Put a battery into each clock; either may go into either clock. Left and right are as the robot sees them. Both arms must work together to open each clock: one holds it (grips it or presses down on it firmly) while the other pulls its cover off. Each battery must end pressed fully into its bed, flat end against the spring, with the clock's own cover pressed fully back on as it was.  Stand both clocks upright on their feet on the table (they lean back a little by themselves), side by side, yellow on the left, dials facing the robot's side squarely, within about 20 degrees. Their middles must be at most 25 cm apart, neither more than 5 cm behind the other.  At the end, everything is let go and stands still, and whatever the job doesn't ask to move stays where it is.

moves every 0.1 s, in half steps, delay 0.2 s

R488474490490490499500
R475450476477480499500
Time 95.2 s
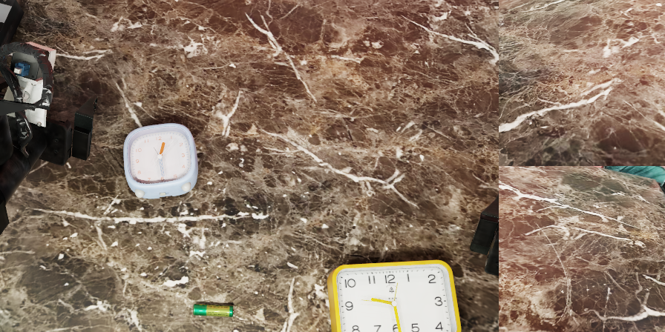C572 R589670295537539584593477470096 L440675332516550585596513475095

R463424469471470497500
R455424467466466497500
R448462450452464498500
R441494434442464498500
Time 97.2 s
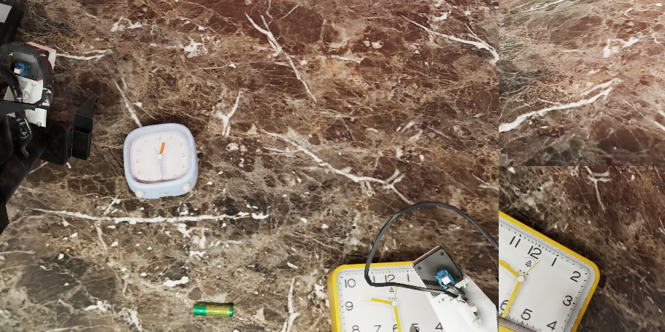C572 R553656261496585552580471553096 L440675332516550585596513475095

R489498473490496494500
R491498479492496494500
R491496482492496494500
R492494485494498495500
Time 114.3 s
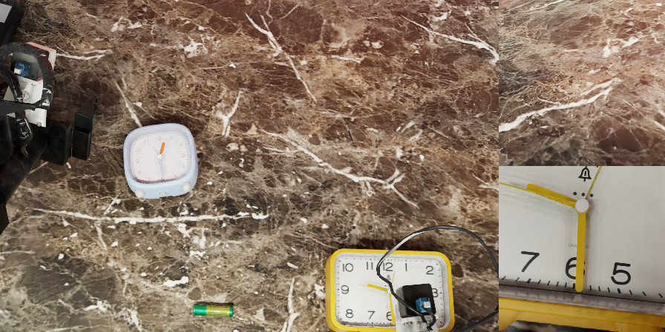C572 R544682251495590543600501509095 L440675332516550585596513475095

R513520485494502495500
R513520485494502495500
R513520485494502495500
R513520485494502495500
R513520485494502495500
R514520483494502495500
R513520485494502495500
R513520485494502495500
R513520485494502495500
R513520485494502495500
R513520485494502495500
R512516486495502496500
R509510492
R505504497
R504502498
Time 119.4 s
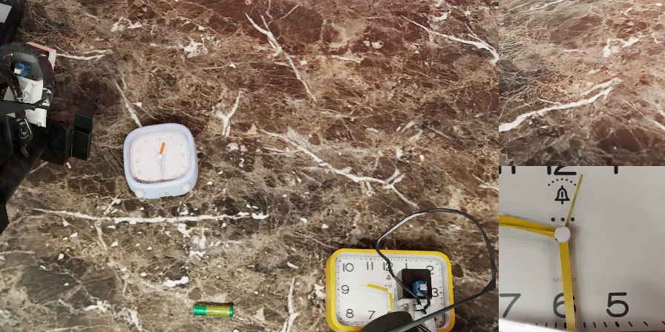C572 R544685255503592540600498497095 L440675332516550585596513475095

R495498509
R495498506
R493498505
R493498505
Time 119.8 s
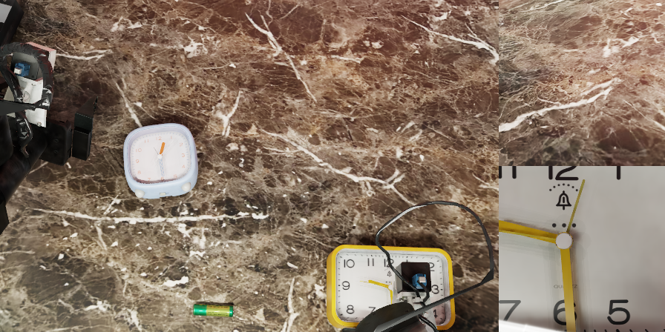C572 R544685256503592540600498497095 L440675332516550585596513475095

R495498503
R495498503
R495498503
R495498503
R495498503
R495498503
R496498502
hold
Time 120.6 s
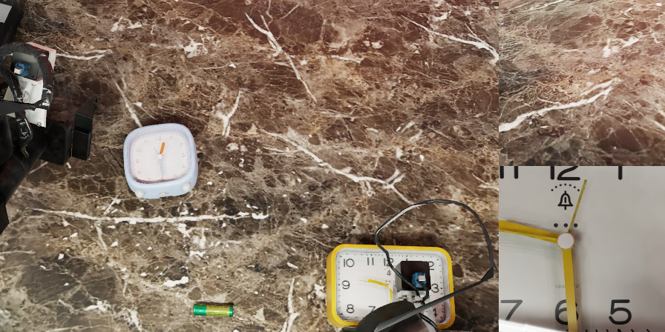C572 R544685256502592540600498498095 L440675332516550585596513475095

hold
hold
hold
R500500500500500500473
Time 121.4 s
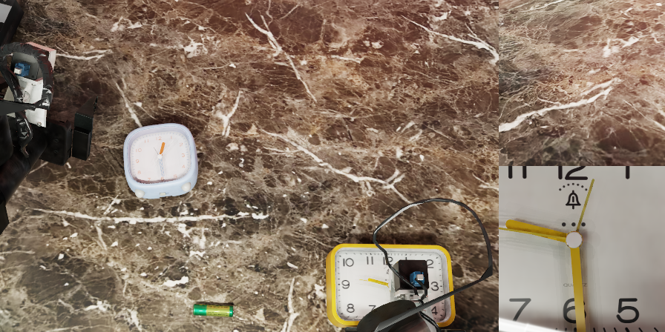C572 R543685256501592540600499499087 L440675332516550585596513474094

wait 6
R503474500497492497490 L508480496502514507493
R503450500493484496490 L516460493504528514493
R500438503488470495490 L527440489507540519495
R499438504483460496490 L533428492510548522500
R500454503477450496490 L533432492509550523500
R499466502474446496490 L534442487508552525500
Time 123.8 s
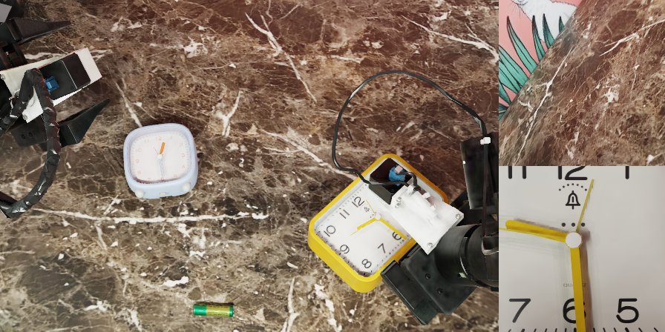C572 R547666278478597512568506573087 L460644323564544563535556425088

R475478523500444537490 L572476464529552512500
R473476522502444538490 L571482466529550509500
R473476522505446541490 L573486467529550509500
R472474521509448542490 L573484470532550509500
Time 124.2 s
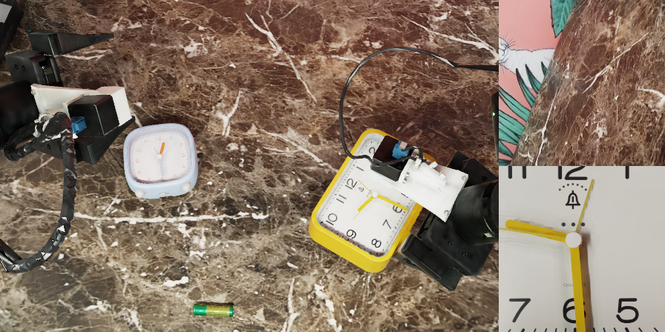C572 R548664287467594509548509587087 L470643317575542551513567427088

R470472519512450544490 L573478470536550504500
R470470519514452546490 L573476473538550501500
R469468521515454547490 L571476471538548501500
R469468521518456547490 L573476473540548500500
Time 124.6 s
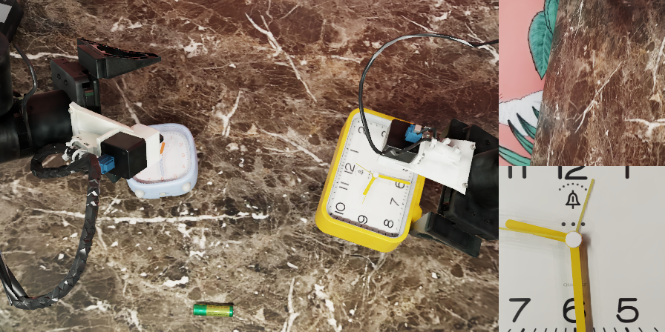C572 R549662295455589507526505597087 L480644312583541538493576435088

R468472504510468540490 L573476470539548497500
R468476488501480533490 L571480471541548495500
R467480477495488527490 L570484470539548494500
R468482478491494526490 L571486471539548494500
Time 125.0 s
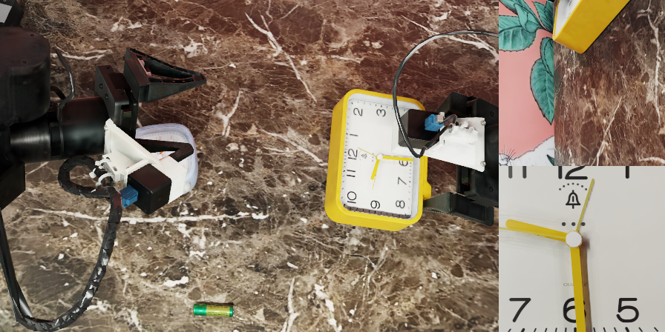C572 R549661300445583508509496600087 L490645307589537525479585451088

R470482480491496523490 L570490470541548492500
R473484480489498522490 L570494470540548490500
R473484480489498522490 L566496472539546488500
R473484480489500522490 L560496475536542489500
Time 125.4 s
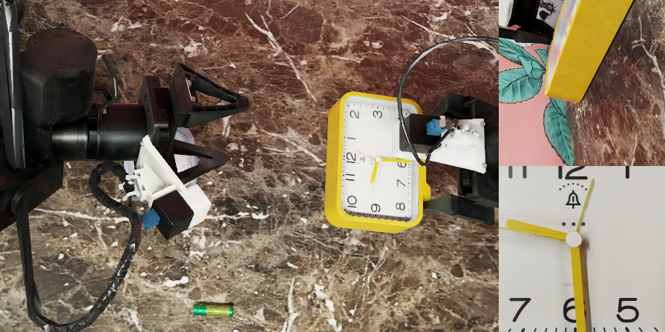C572 R549660300444583507507495600087 L500647303594534511470591472088

R473484480489500522490 L551490480532534487500
R473484480489500522490 L543486484523526488500
R473484480489500522490 L536488489516520490500
R473484480489500522490 L533490492512516492500
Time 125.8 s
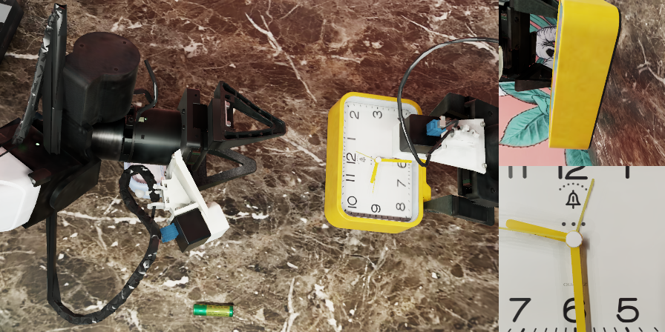C572 R549660300444583507506495600087 L508649300595530500470595489088

R473484480489500522490 L529492493508514494500
R476486482490500521490 L526494494507512495500
R480488486491500516490 L525494495507512495500
R485492493494500513490 L524494494504512495500
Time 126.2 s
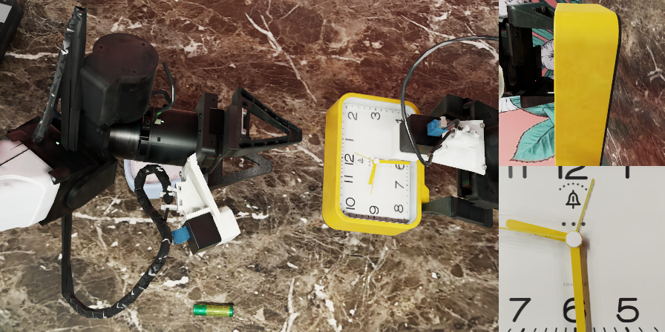C572 R547659298441580505506498600087 L511649300596528497471596496088

R488494495497500510490 L521496494504510495500
R491496498498500509490 L516494493501508496500
R491494498498500509490 L512494495500508497500
R491494498498500509490 L510494495500506497500
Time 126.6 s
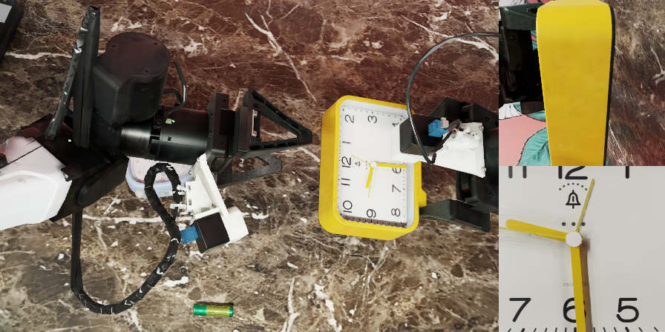C572 R546659297439579504507500600087 L514649300596528495472596498088

R491494498498500509490 L508494496500506497500
R492496501498500509490 L507496495498506499500
R492496501499500507490 L507496495498506499500
R494496500499500507490 L507496495498506499500
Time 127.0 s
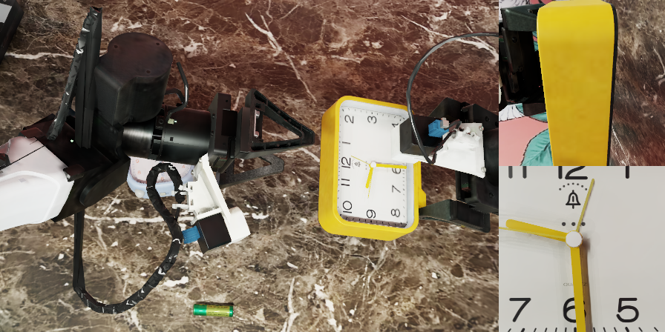C572 R546659297438579503506501600087 L514649300596527495473596499088

R494494500 L508496494498506499500
R494494500 L507496495498506499500
R496496502 L505498494
R496496502 L505502494
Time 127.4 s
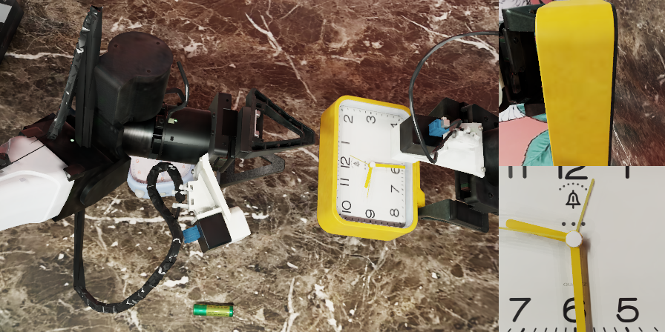C572 R546659297438578503506501600087 L514648300596527495473596500088

R496496502 L505502494
R497496500 L504502495
R497496500 L504500495
R497496500 L504500495
R497496500 L504500495
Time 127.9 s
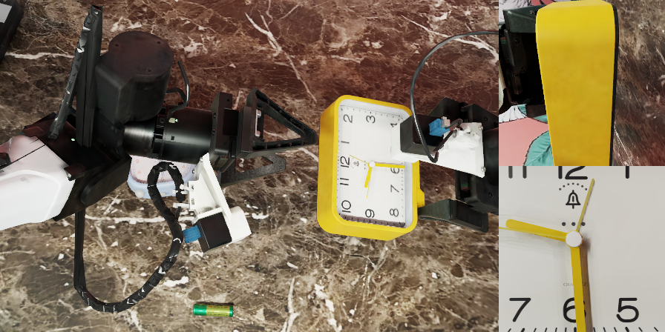C572 R546658297437578503506501600087 L514648300596527495473596500088

R497496500 L504500495
L504500495
L504502495
L501504496
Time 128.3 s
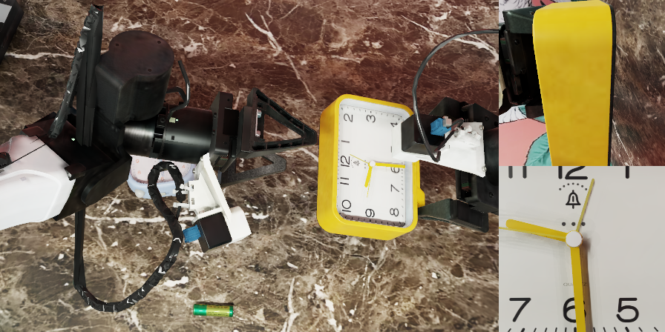C572 R545658297437577503506501600087 L515648300596526494474596500088

L501504496
L500504497
L500504497
L500504497
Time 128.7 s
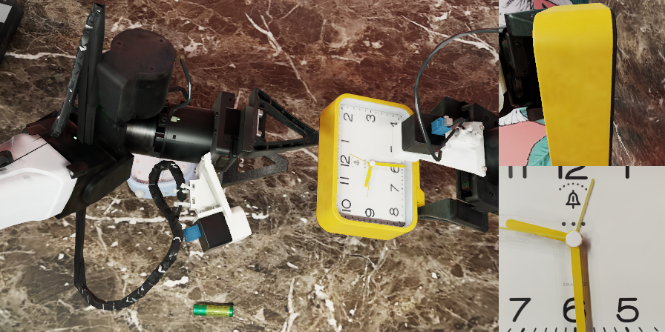C572 R545658297436577503506501600087 L515648300596526493474596500088

hold
L524508497
L542512497
L541510498
L537506505
L531500513501492498500
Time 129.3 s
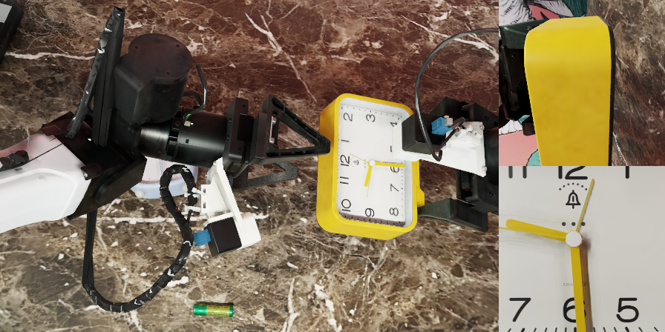C572 R545658297436577503506501600087 L520651297595527488472596499088

L533496517503490497500
L524496515503490497500
L521496515503490497500
L520494517503492497500
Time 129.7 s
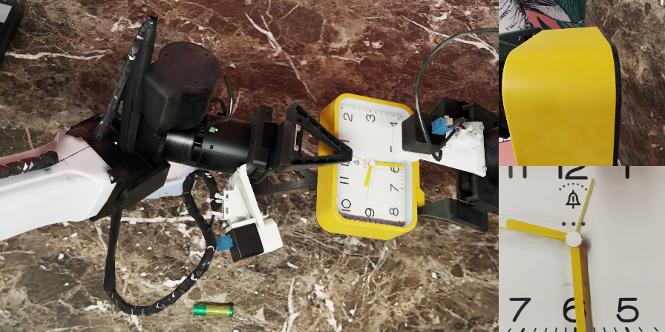C572 R545658297436577503506501600087 L524652296595528488472596499088

L520494517503492497500
L520496514503492497500
L520498514503492497500
L520498514503492497500
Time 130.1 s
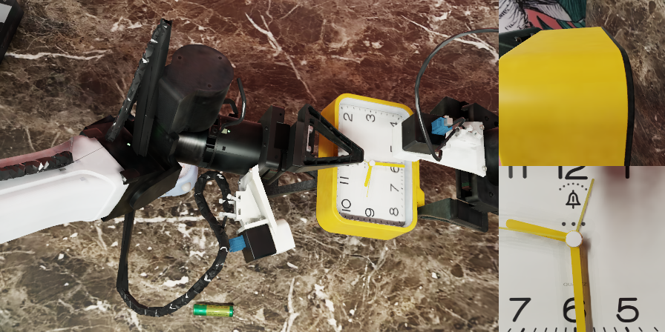C572 R545658297436577503506501600087 L527652296595528489472596499088

L513494516503492497500
L508492515503492497500
L504490514503492497500
L504490514503492497500
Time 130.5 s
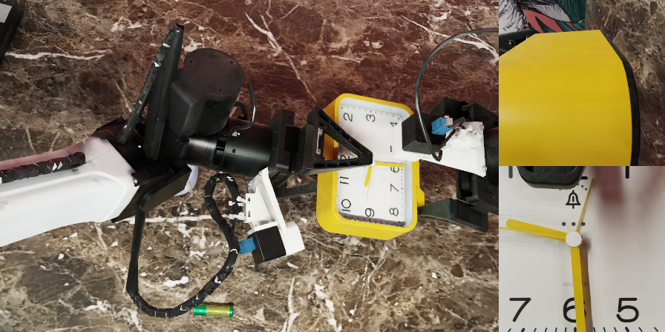C572 R545658297436577503506501600087 L529653296595528489472596499088

L504492514501492498500
L504492514501492498500
L504492514503492497500
L502492513501492498500
L502492513501492498500
L502494513501494498500
L502494513501494498500
L502494513501494498500
L501494511501494498500
L501494511501494498500
L501496511501494498500
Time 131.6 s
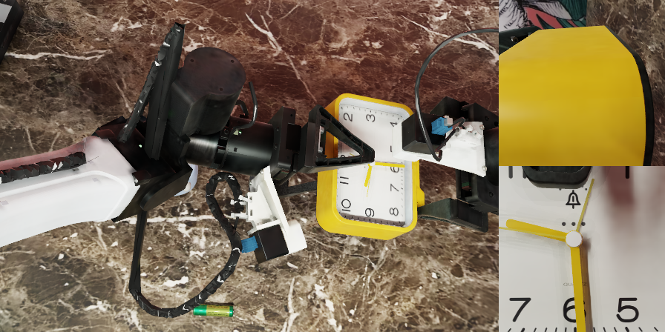C572 R545658297436577503506501600087 L529653297596527490472596500088

L501496511501494498500
L501496511501494498500
L501496511501494498500
L501496511501494498500
L501496508
L500496506
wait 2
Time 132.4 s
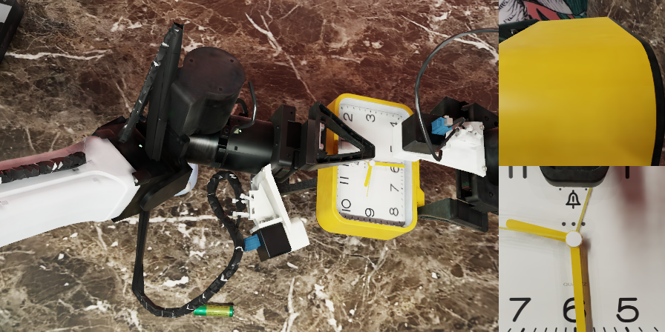C572 R545658297436577503506501600087 L529652298596527492473596499088

hold
hold
L500498500500500500460
L500500500500500500460
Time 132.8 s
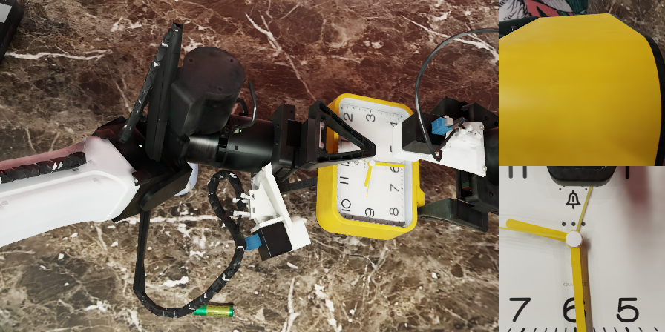C572 R545658297436577503506501600087 L529652298596527493473596499079

L500500500500500500460
L500500500500500500475
L496506499499500502484
L496506499499500502484
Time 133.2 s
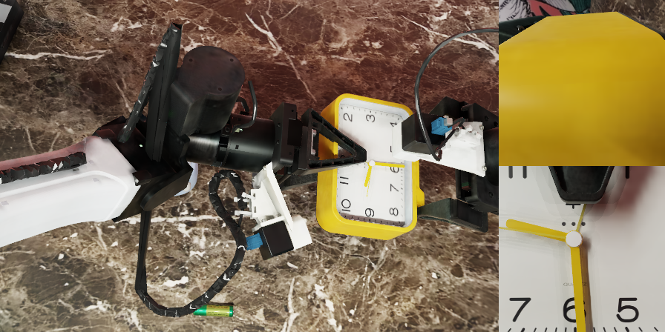C572 R545658297436577503506501600087 L530651298596526493474596500041

L497506497499500502485
L497506497
L497506497
L496506499
L497506497
L497506497
L497506497
L496506499
L496506499
L497506497
L497506497
L497506497
L497506497
L497506497
L497506497
L497506497
L497506497
L497504497
L497504497
L497506497
L498506496
L498506496
L498506496
L497504497
L497506497
L497506497
R500500500501500498514 L497504497
R500500500501500498511 L497504497
R500500500500500500509 L498504499
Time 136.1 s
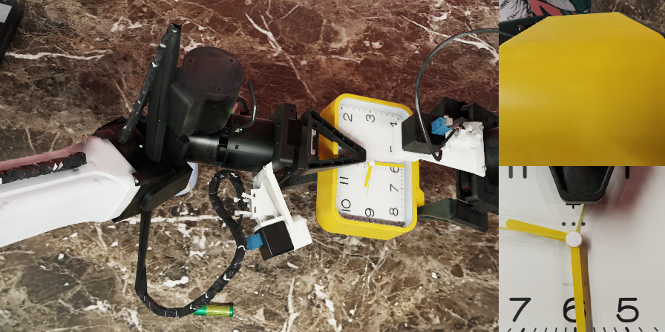C572 R545658297436577503506501600087 L530651298596526493474597500040

L502494501
L505486504504502495490
L506484502504502495490
R527492499501508498500 L506484502505502494490
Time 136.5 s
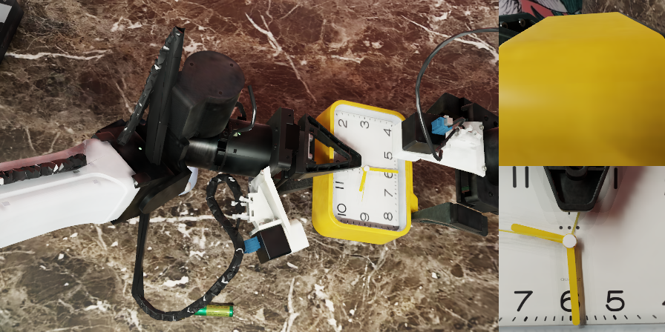C572 R545658297436577503506501600095 L529654297595529493471596497040

R554484498501516498500 L506484502505502494490
R574476497501526498500 L506482502505502494490
R576476494498532499500 L506482502505502494490
R567478492497536500500 L504480501505502494490
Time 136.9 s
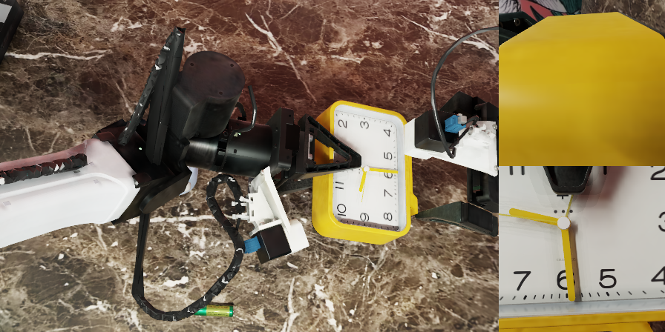C572 R554655298437577511516499599095 L529654297595529493471596497040

R563486488494538500500 L506480502505502494490
R540500490494526500500 L506480502505502494490
R521508497494516500500 L504480501505502494490
R502520501483516501460 L504480501463490497490
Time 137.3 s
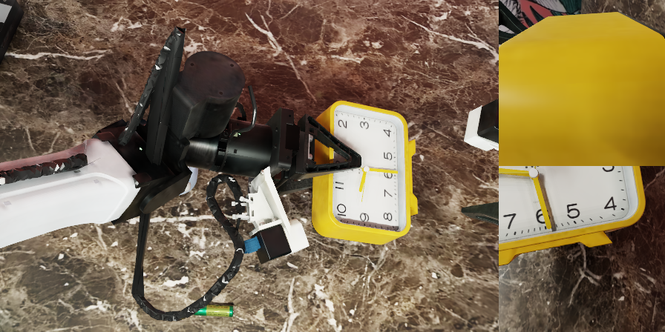C572 R563650297439577521532499595095 L529654297595529493471596497040

R493524502472524502460 L506480502419478500490
R489528504465530501460 L506480502382468503490
R490530505460534500460 L506480502364462503490
R494534508456538499466 L506480502356460503490
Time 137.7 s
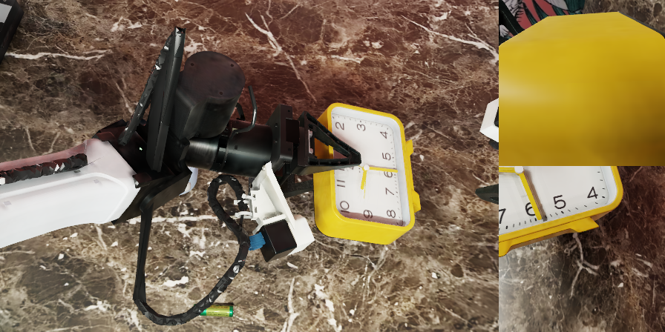C572 R562650297439577521540507591047 L529654297595529493470590468040

R496540507453540497485 L506480502351458505490
R498544506451542495500 L506480502349458505490
R497544503451542495500 L506480502347458504490
R499542504453542494500 L506476502348456503490
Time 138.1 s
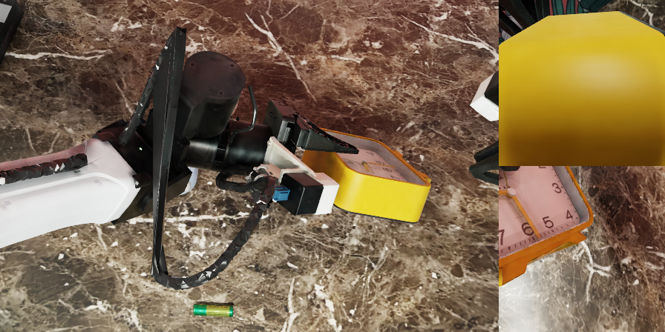C572 R560650298441579517555523581013 L529654297595529493481543412040

R500540506454542492500 L506476502348456503490
R499542507455542491500 L507476504348456503490
R498542506457544492500 L506474505351458502490
R496542505457544492500 L506474505351458502490
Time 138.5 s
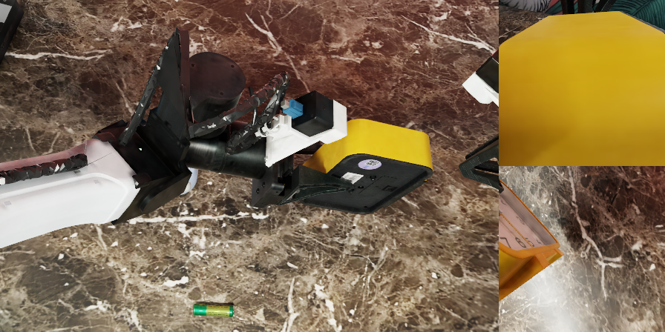C572 R558652299444582513569537563013 L529654298595530494504469405040

R498540506458544491500 L507474504351458502490
R499540507458544488500 L507474504351458502490
R499540507458544488500 L507474504351458502490
R499540504461542488500 L507502514395468503490
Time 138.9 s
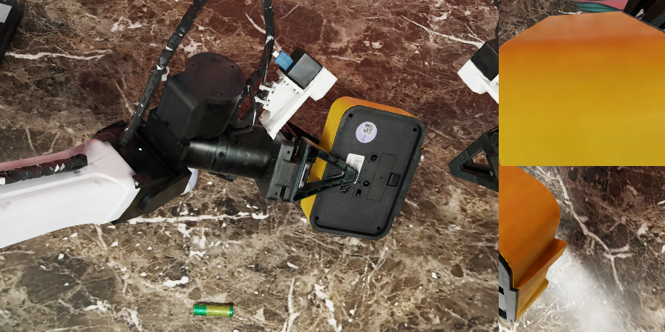C572 R556653300447584509579546540013 L529654299595531494525415455040

R499540504463540487500 L508530525438482505490
R502538504471534488500 L508540531473492504490
R503536505472534487500 L507544538493496502490
R502536507472534487500 L509532542504500498490
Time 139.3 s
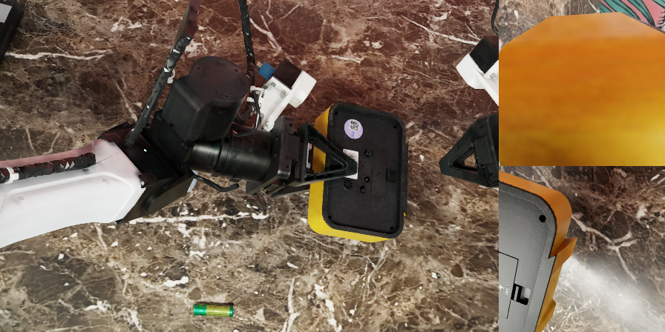C572 R554655300450586505586549517013 L528663300593537493537407502040

R502534507475532486500 L515516541511502496490
R484540510481522489500 L517510535515504495490
R471544509486516488500 L516504527516506493490
R464548511491510489500 L515502523516504493490
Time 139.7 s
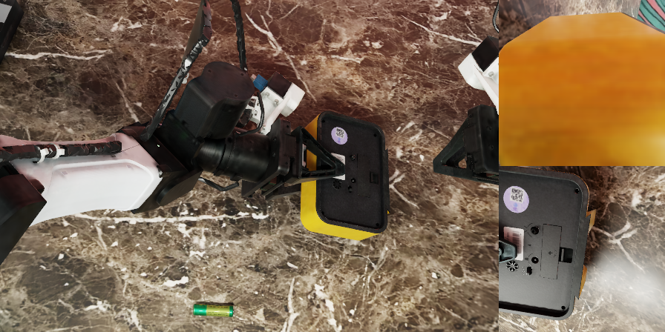C572 R552655300452588504588548500013 L528674304591542493542410507040

R474548512492506491500 L510502519512504495490
R484548510492506491500 L507506516510502498490
R489546509495504490500 L505510515507502498490
R488548508495504490500 L504514514
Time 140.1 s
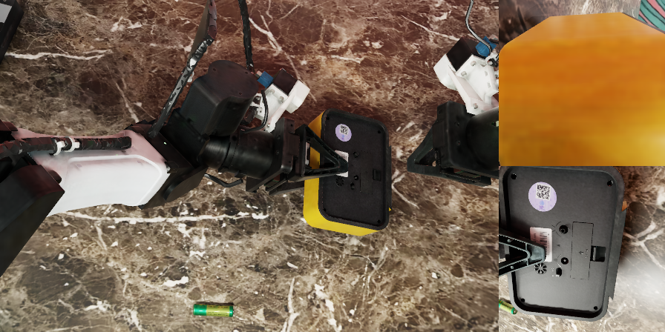C572 R545656301453588503588547496013 L529675305591540493540409502040

R488550505495502490500 L502516513504500501490
R489548507495502490500 L502518510
R494544508496502489500 L499520510
R494544508496502489500 L499524510
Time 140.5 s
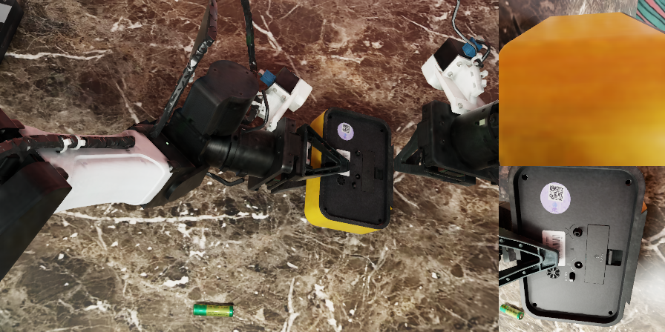C572 R542657301453588503588547495013 L530676305592539493539408500040

R495546506496500489500 L499524510500498506490
R500544506495500490500 L498522509499498507490
R506544505495500490500 L498522509498498509490
R509544505495502490500 L498522509496498507490
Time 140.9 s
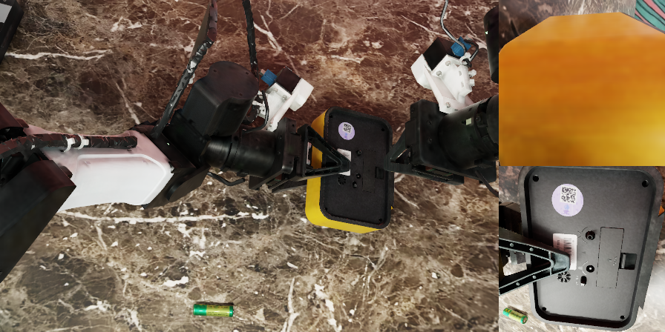C572 R540657301453588503588547495013 L530676305592538493538408498040

R509544505496500492500 L496522507496498507490
R509544505496500492500 L498522506496498507490
R509544505495500490500 L498522506496498507490
R509542505495500490500 L498522506496498507490
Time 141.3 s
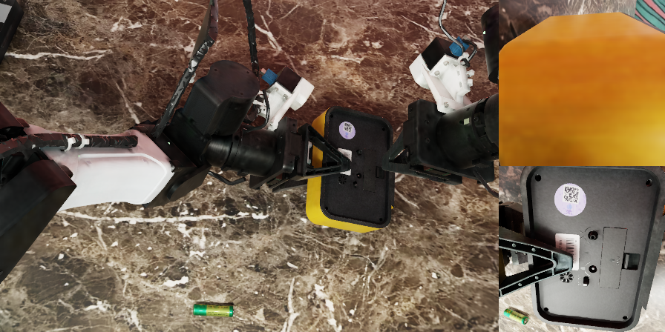C572 R540658302453588503588547495013 L530676306592538493538408498040

R509542505495500490500 L496522507496498507490
R509542505496500492500 L496522507496498507490
R509542505496500492500 L496522507496498507490
R509542505495500490500 L498522506496498507490
R509542505495500490500 L498522506496498507490
R510540503495500490500 L496522505496498507490
R510540503495500490500 L495522503496498507490
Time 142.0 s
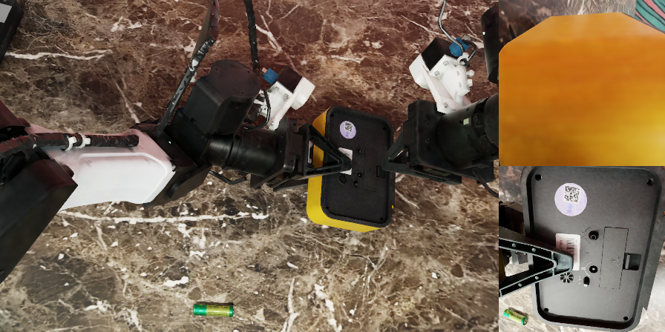C572 R540658302453588503588547495013 L530676306592538493538408498040

R510542503495500490500 L495522503496498507490
R509542505495500490500 L495522503496498507490
R510542503495500490500 L495522503496498507490
R509540505495500490500 L495522503496498507490
R510540503495500490500 L493520502496498507490
R510542503495500490500 L493520499495498506490
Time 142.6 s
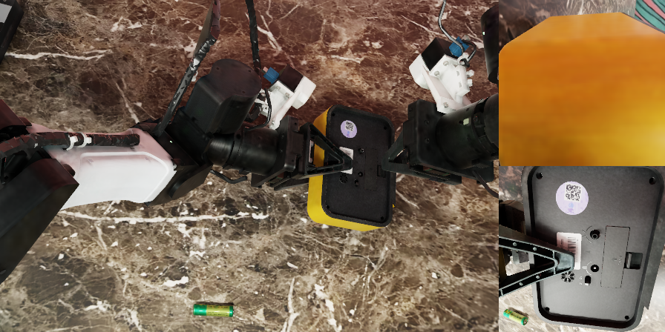C572 R540658302453588503588547495013 L531676306592538493538408497040

R510542503495500490500 L491520498495498506490
R509540505495500490500 L491520498495498506490
R510542503495500490500 L491520498495498506490
R510540503495500490500 L491520498495498506490
R510540503495500490500 L491520498495498506490
R511558515495502490500 L493518499495498506490
R512570526495502490500 L493518499495498506490
R514572527496502489500 L493516499495498506490
R513572524496502489500 L493516499496496505490
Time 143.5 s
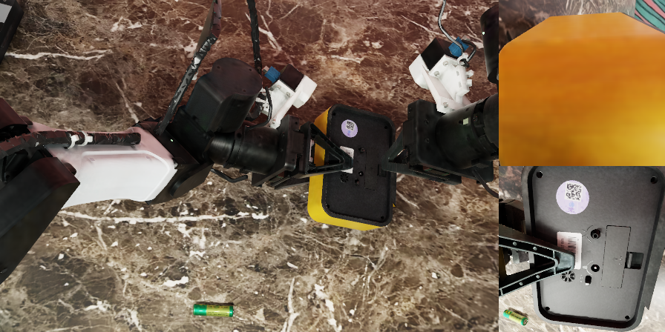C572 R539659302453588502588547494013 L531676306592538492538408497040

R513562522499502489500 L493516499496496505490
R511562518501502490500 L493516499496496505490
R512560513499502489500 L493518499495498506490
R512562508498502490500 L493518499495498506490
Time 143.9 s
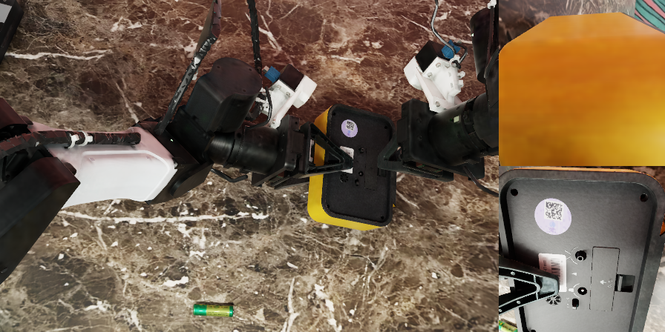C572 R540664305454589502588546494013 L531676306592538492538408497040

R512562508498500490500 L493518499496498507490
R512564505496500489500 L494516498498496506490
R512564505495500490500 L493516499496496505490
R512566502495500490500 L493516499496496505490
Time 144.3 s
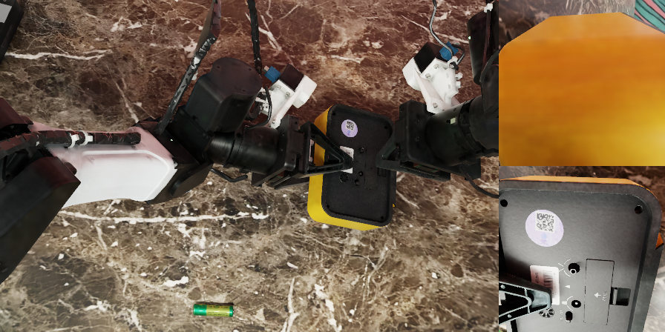C572 R540667305454589503588546493013 L531676306592538492538407497040

R512560502495500490500 L493516499496496507490
R510554501496500492500 L494518498496498507490
R512548502498500490500 L493516499496498507490
R512546502498500490500 L493516499496496505490
